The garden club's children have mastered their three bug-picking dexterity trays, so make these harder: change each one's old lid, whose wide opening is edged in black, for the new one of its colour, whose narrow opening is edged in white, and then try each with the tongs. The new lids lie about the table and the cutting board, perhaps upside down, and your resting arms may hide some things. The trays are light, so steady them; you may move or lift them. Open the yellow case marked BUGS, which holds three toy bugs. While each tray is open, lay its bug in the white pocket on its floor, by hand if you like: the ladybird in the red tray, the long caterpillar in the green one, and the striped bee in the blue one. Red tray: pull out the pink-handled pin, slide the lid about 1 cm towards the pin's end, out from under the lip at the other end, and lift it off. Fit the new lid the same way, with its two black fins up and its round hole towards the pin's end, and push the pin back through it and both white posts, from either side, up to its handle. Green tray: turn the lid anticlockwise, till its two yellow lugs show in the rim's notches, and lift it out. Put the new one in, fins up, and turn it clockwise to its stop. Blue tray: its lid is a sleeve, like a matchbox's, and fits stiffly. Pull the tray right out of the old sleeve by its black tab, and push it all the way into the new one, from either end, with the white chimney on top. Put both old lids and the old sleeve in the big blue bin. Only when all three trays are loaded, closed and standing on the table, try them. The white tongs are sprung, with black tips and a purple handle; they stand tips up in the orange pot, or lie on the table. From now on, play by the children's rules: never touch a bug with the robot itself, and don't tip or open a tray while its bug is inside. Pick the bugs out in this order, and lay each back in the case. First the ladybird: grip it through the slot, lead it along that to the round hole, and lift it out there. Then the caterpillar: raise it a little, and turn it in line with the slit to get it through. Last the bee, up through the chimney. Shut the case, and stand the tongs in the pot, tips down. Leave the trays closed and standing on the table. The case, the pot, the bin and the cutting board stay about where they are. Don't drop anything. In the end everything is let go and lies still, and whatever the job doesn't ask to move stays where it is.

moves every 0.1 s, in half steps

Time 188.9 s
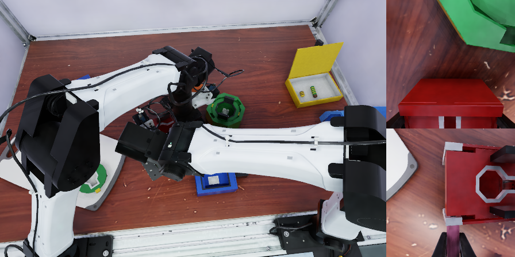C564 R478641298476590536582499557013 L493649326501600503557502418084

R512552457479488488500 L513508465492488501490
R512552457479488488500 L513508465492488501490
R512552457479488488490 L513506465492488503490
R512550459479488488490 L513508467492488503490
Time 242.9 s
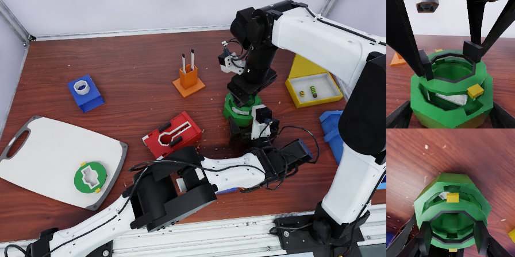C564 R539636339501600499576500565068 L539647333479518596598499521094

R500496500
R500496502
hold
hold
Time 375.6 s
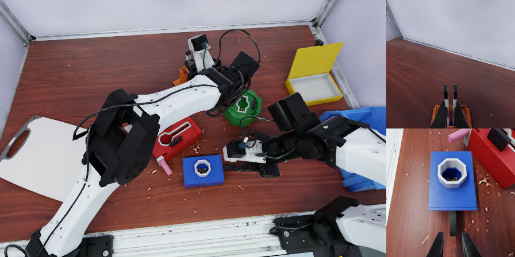C564 R528641291435576496491498600021 L495628368446525581583499555010

hold
hold
hold
L502490498498500502500
L505480494
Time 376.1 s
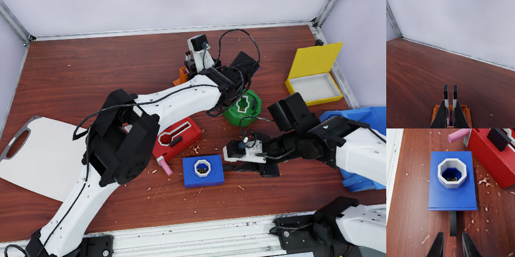C564 R528641291435576496491498600021 L495627368446525580583500556010

L504470496
L504466498
L502464498
L502460498
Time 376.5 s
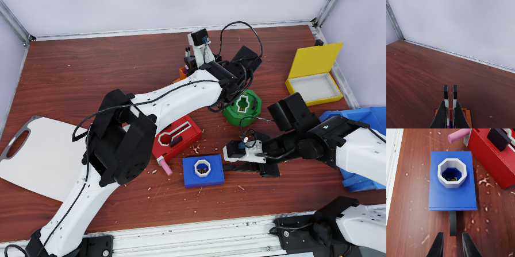C564 R528641291435576496491498600021 L495624368446526580583501556010

L502460498
L502456498
L504452498
L504450498
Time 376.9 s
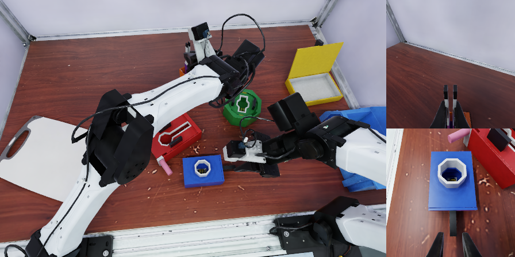C564 R528641291435576496491498600021 L495619368445526580583502556010

L502452498
L502454496
L502456496
L502454496
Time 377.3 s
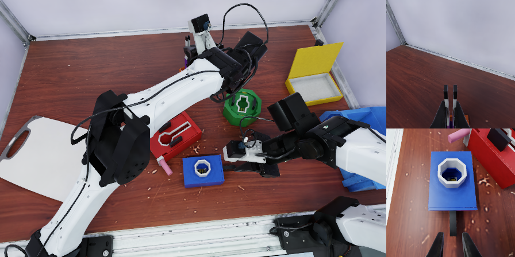C564 R528641291435576496491498600021 L495614368445526580583501556010

L502456498
L504456498502502496500
L504466498
L504480498
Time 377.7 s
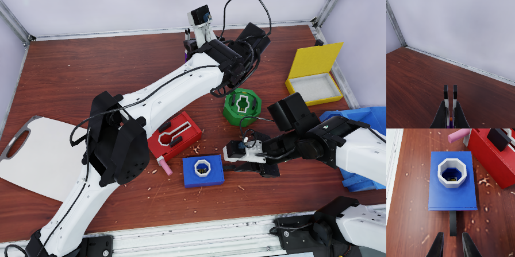C564 R528641291435576496491498600022 L495610368446526580583500556010

L504486498
L504486498
L506486501
L506486501
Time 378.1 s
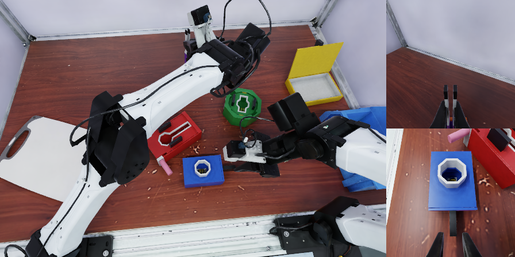C564 R528641291435576496491498600022 L495609368446526580583500556010

L506486501
L504492498
L502496498
L502496498
L502496498
L502496498
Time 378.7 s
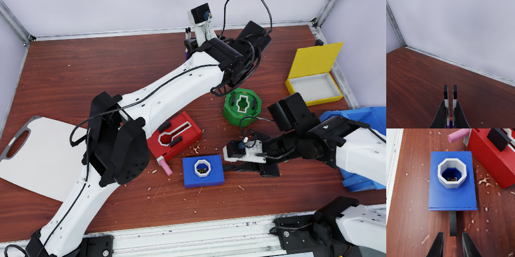C564 R528641291435576496491498600022 L496609368446526580583499556010

L500496500
L500496500
L498496500
L498496500
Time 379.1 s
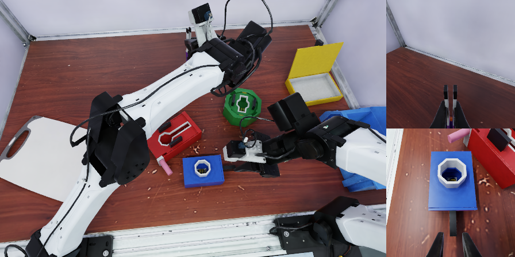C564 R528641291435576496491498600022 L496609368447526580583499556010

L498496500
L498494500
L498494500
R490484517505504507500 L496476502
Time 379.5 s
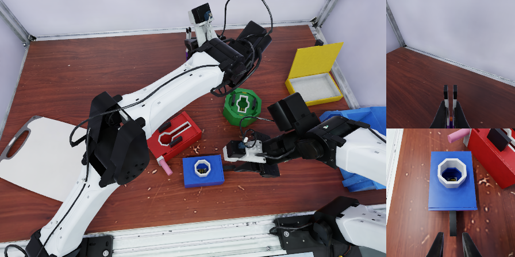C564 R528641291435576496491498600022 L496608368447526580583499556010

R483466534511508513500 L491460505498500496500
R465436573523514528508 L487460511495502487500
R450410602536520542508 L482472516490504481500
R440386615543520554510 L472512519475510467500
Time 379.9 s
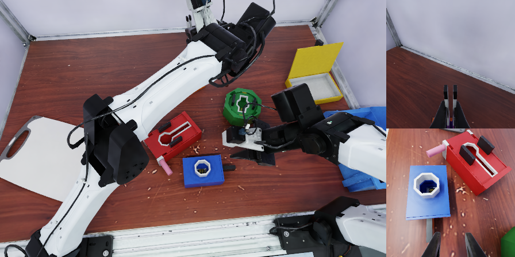C564 R524634301428569510500486599030 L496601369451530582584493553010

R436366614548516561506 L460528522465512450500
R441346609552512565509 L458534516458514434500
R444330601556508568507 L463532504456514421500
R452318582558504568510 L477534484454514413500
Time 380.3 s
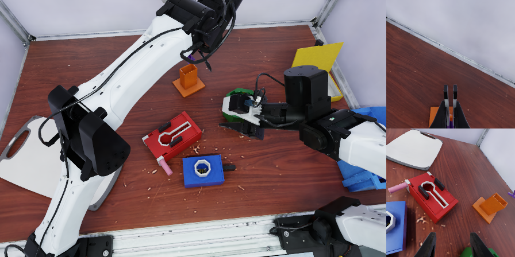C564 R517617317415543530516466593042 L488602372469557576582477552010

R457310566560500568507 L493538469451514409500
R460320542556494562500 L506536454449514407500
R461332526551492555500 L515528449449512405500
R461366512540492542500 L516516435449510405500
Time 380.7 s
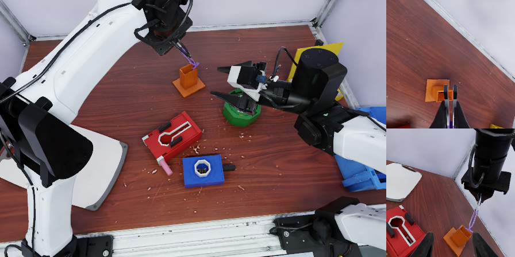C564 R511597326408511537528451583046 L484605366502580561570455556010

R459392504533492533500 L521502428449508405500
R470426497522494522500 L524484418449508403500
R484452496515496514500 L528468416449508403500
R494468497509500509500 L527454410449508403500
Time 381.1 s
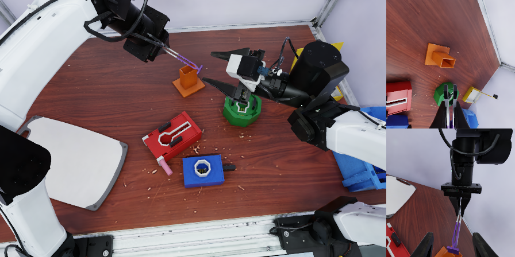C564 R507588327406499535530446579046 L483602353539583540548444568010

R496474498507500507500 L525446408451508405500
R496478498505500507500 L523444414454508413500
R496480498505500507500 L522442422459510422500
R496482498504500504500 L523456454473508445500
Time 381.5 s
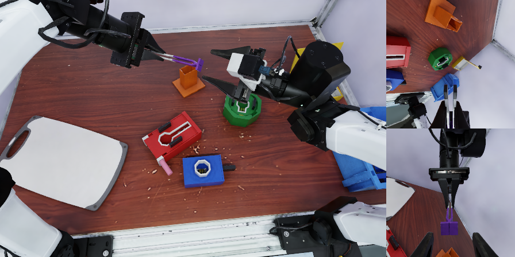C564 R507587326406497534530446578046 L483595340568569525527445579010

R498488500 L520474476481506464500
R498494500 L517488494488504479500
L510496499491502485500
L506500503493502489500
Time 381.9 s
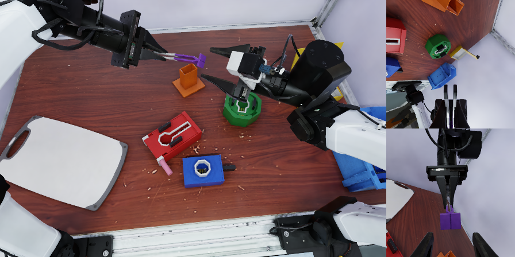C564 R507585326406496534531445578046 L485592338575563520524445580010

L504502504493500491500
L502502504495500493500
L501504506
L502508504
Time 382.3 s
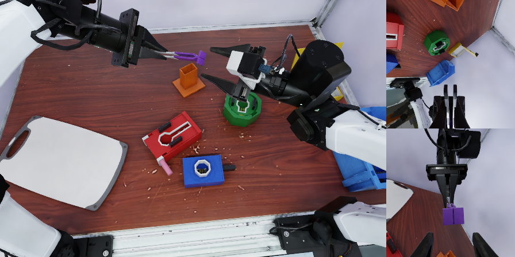C564 R507585326406496535531445578046 L485591338577560519522446581010

L502508504
L502510504
L500510504
L500508504
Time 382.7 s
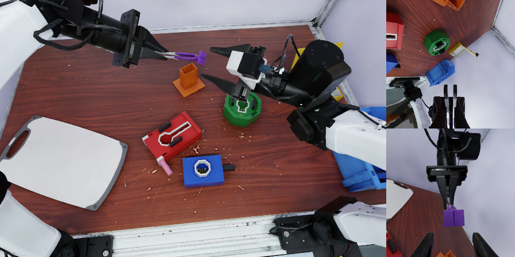C564 R507585326406496535531445578046 L486592338577560519522446581010

hold
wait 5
R483502506500494500500
R467502511498490500500
R467500511498490500500
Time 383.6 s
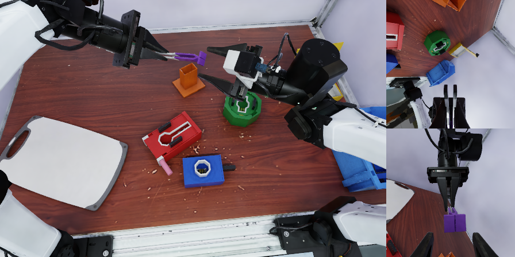C564 R504585327406497533530446579046 L486592338577561519522447582010

R465498511500490500500
R469498509500492500500
R467498509500490500500
R471502509500492500500
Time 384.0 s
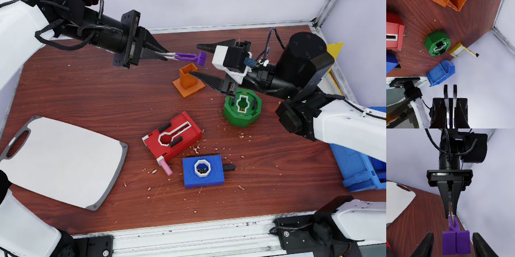C564 R500585328405497530527446580046 L486592338577561519522447582010

R481502508500494500500
R481502506500494500500
R481500506500494500500
R477500506500492500500
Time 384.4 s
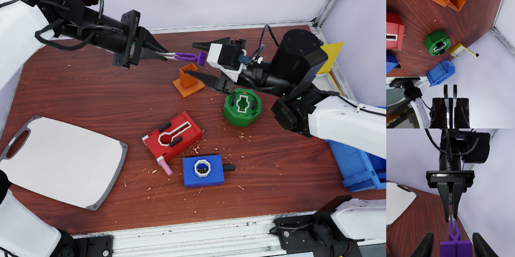C564 R498585329404497529526446580046 L486592338577561519522447582010

R475502506500492500500
R481504506500494500500
R486504503
R492502503
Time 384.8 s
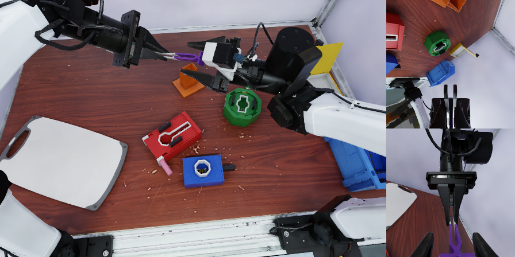C564 R496585329404497528525446581046 L485592338577561519522447582010

R492500503
R494502503
R494502503
R494502501
hold
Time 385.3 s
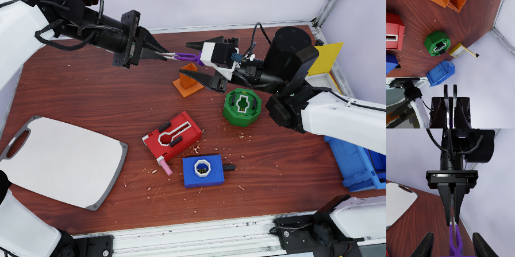C564 R495586330404497527524446581046 L485592338577561519522447582010

R498496498
R500496498
hold
hold
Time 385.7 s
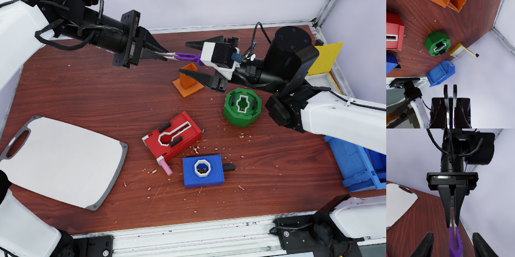C564 R495585330403497526524446581046 L485592338577561519522447582010

R500500500500500500461
R500500502500500500461
R500500502500500500480
R500502500500500500492 L500498500500500500494
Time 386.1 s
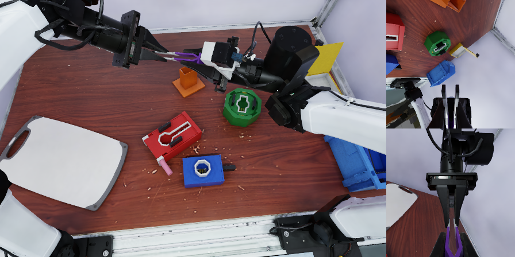C564 R495585330404497526524446581016 L485592338577561519523446581013

R500502500500500500492 L502498500500500500494
R500502500500500500492 L502498500500500500494
hold
hold
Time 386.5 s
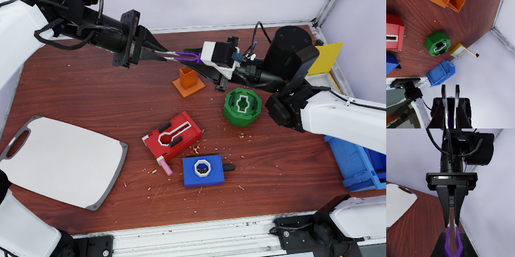C564 R495585330404496526524446580016 L485592338577561519523446581013

hold
hold
L502500500500500500534
L500500500500500500534
L500502500500500500522
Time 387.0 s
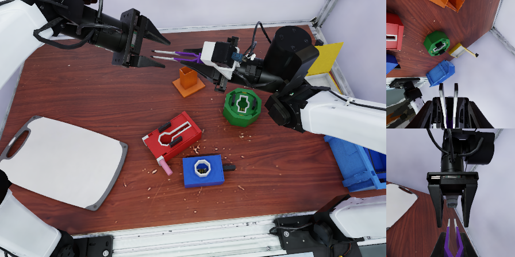C564 R495585330403496526524446581015 L485592338577561519522446581046

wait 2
L500504498
L500504498
L477486494510498501500
L453466487520498502500
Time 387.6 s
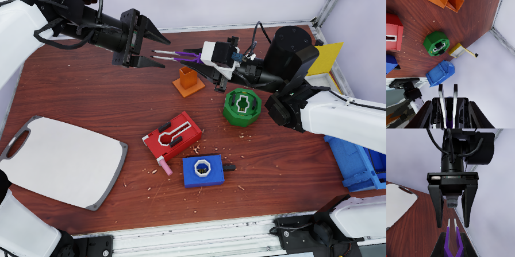C564 R495585330403496526524446581015 L484592339577561520522446581047

L432448481530496503500
L424426476540498504500
L448440477532500503500
L475466484520504504500
